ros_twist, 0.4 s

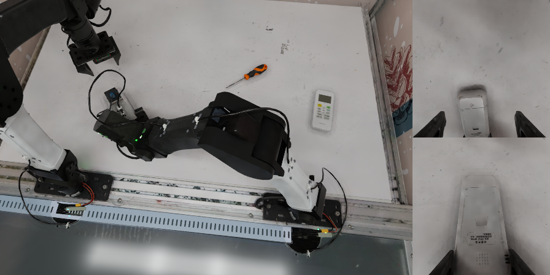R 199 200 25, 61 48 -64, 62 -79 0, 56. L 323 277 94, 6 0 -100, 55 -83 4, 72. Camera -114 -67 719, 38 4 -93, 11 -99 0

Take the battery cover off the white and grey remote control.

right_twist: {linear: {x: -0.001, y: 0.001, z: -0.017}, angular: {x: -0.01, y: 0.00, z: 0.00}}
right_gripper: {position: 0.045}
left_twist: {linear: {x: -0.022, y: -0.012, z: -0.036}, angular: {x: 0.01, y: 0.02, z: -0.01}}
left_gripper: {position: 0.072}
